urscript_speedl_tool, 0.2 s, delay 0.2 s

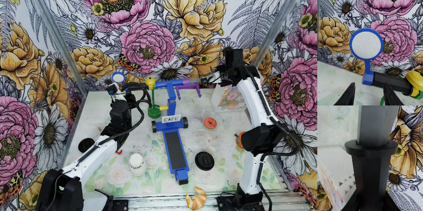R 320 552 664, 2 67 74, -28 -71 64, 32. L -159 538 529, -13 1 99, 93 -35 13, 44. Camera 860, 0 77 64, 100 0 0

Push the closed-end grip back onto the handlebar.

speedl(in_tool([0.026, -0.004, 0.004, -0.02, 0.22, 0.18]), a=5) # right
rq_move(204) # right
speedl(in_tool([0.000, 0.000, 0.000, 0.00, 0.00, 0.00]), a=5) # left
rq_move(136) # left
